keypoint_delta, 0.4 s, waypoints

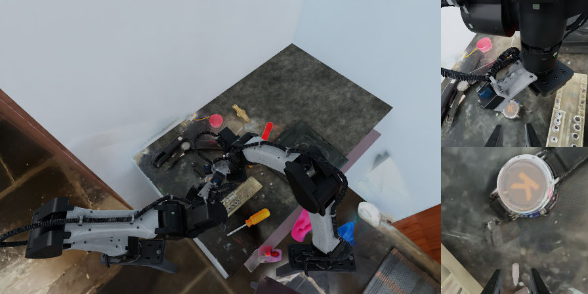R 21 911 376, -19 98 -4, -12 2 99, 26. L -41 766 291, 28 51 82, 86 25 -45, 20. Camera 936, -2 87 49, 100 2 0

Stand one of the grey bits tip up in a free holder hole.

R501511497500501502500500502 L500500500496498502504501498
